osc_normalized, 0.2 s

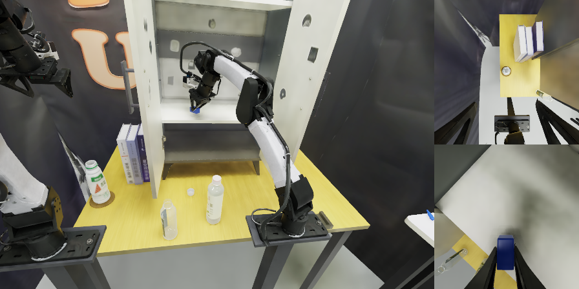R 498 -55 371, 34 32 -88, 67 -74 -1, 24. L 272 357 494, 45 -2 -89, 0 -100 2, 92. Camera -320 -18 683, 84 -15 -52, -14 -99 7

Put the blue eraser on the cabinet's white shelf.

[0.021, 0.001, -0.104, -0.007, 0.007, 0.000, 1.00, 0.000, 0.000, 0.000, 0.000, 0.000, 0.000, -1.00]
